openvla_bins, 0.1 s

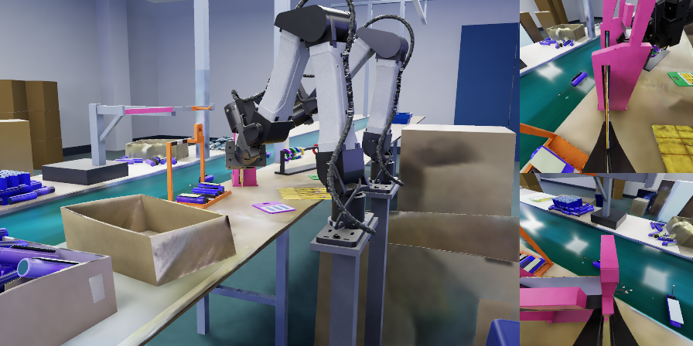R -31 -103 1341, -90 43 5, -7 -24 97, 8. L -46 -27 1170, -12 23 97, 99 -1 13, 2. Camera 258, 0 -98 -18

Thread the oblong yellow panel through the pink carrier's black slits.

128 128 128 128 127 128 0 128 126 129 127 128 129 0
